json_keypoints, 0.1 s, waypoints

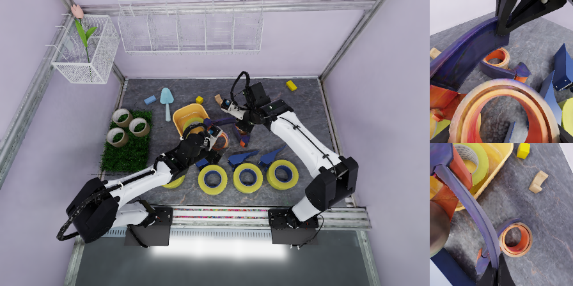R 378 -74 171, 35 36 -87, 88 -43 18, 3. L 292 9 133, 58 -63 -53, -71 -70 6, 86. Camera 0 0 851, 38 3 -93, 2 -100 -3
{"right": {"points": [335.6, -116.7, 274.9, 367.4, -68.8, 168.9, 387.9, -78.8, 173.1]}, "left": {"points": [223.2, 84.4, 196.0, 254.6, -27.8, 135.8, 330.0, 46.4, 130.0]}}

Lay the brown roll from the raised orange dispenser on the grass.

{"right": {"points": [335.3, -116.3, 274.4, 368.2, -70.2, 168.2, 385.9, -78.9, 171.7]}, "left": {"points": [217.1, 88.7, 239.6, 264.7, -11.2, 182.6, 311.5, 34.5, 179.3]}}
